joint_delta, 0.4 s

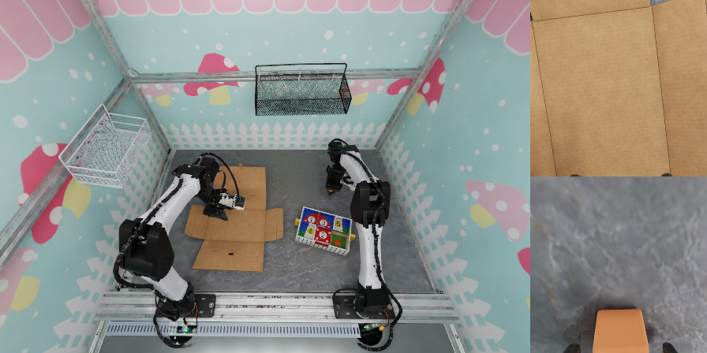R joints 4 142 127 -76 0 109, 476 -271 22, -2 0 -100, -96 26 2, 47. L joints -13 97 82 -73 22 87, 291 178 136, -5 -36 -93, -98 17 -1, 45. Camera -89 23 881, 59 1 -80, 1 -100 -1

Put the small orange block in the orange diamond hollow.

R496470453537501497501 L500500500500500500499
